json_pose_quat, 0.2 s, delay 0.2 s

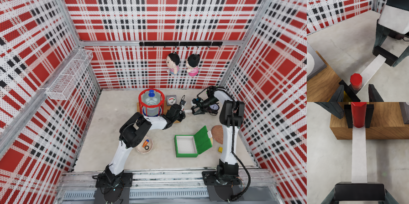R 442 -241 63, -7 68 -73, 99 10 0, 52. L 418 -132 102, 69 -58 -43, -65 -76 -2, 36. Camera -140 91 837, 66 -2 -75, -2 -100 1
{"right": {"position": [0.442, -0.241, 0.063], "rotation": [0.273, -0.623, -0.691, -0.245], "gripper": 0.052}, "left": {"position": [0.418, -0.132, 0.102], "rotation": [0.177, 0.792, -0.297, 0.504], "gripper": 0.036}}

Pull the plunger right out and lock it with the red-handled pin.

{"right": {"position": [0.439, -0.253, 0.069], "rotation": [0.282, -0.621, -0.684, -0.258], "gripper": 0.040}, "left": {"position": [0.423, -0.138, 0.131], "rotation": [0.196, 0.771, -0.285, 0.535]}}
